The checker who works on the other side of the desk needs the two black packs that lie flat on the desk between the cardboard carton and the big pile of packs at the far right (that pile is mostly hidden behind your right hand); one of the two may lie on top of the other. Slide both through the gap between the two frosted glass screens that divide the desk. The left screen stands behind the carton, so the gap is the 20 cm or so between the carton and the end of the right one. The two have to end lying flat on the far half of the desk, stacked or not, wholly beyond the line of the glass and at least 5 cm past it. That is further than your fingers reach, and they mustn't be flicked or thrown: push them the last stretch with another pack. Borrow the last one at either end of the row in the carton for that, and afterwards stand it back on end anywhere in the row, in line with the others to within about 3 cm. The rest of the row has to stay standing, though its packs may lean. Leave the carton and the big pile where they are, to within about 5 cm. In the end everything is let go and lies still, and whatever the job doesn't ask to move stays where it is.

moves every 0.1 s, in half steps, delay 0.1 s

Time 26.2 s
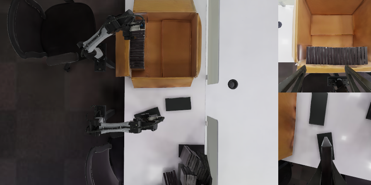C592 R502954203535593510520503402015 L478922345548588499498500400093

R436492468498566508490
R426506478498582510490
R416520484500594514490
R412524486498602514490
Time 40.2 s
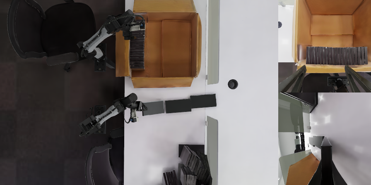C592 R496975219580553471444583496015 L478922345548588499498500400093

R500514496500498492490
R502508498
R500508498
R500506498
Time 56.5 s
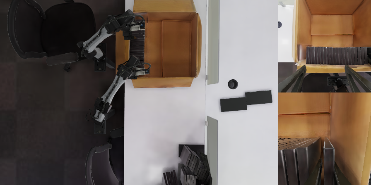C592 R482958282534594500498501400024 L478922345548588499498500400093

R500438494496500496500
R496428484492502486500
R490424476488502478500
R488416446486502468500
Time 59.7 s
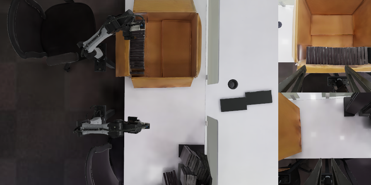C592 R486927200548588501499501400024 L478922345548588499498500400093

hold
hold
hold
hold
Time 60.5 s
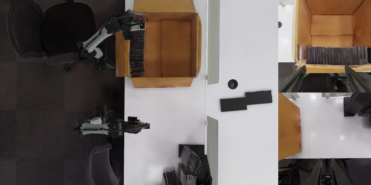C592 R486927200548588501499501400024 L478922345548588499498500400093

hold
hold
hold
hold
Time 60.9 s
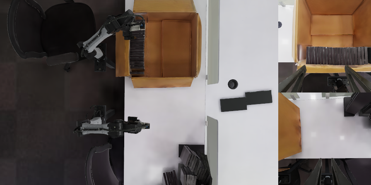C592 R486927200548588501499501400024 L478922345548588499498500400093

done
